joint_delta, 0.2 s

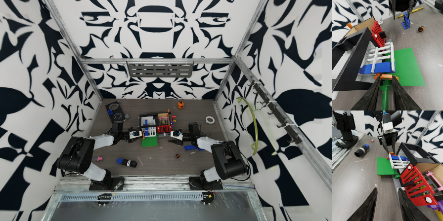R joints 15 84 31 11 -60 -54, 259 -84 121, 14 93 -35, 97 -5 24, 43. L joints -10 90 34 8 51 67, 298 118 88, 28 -84 -46, -92 -9 -39, 29. Camera -129 -46 891, 63 -2 -77, -1 -100 1

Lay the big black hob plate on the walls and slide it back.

R500500500500500500499 L500500500500500498501
